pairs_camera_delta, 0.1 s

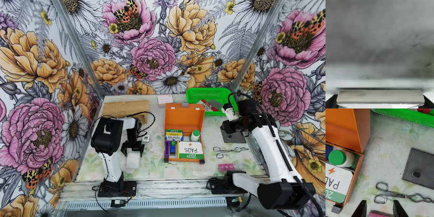R 346 102 761, -13 23 96, 96 -21 18, 33. L -186 298 881, -1 92 39, 100 2 -1, 94. Camera 881, 0 -65 -76

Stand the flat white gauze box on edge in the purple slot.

R: position x=+0 y=+0 z=+0 grip=+1 | L: position x=+3 y=+1 z=+2 rotation rx=-0.7 ry=+0.1 rz=+0.5 grip=+1
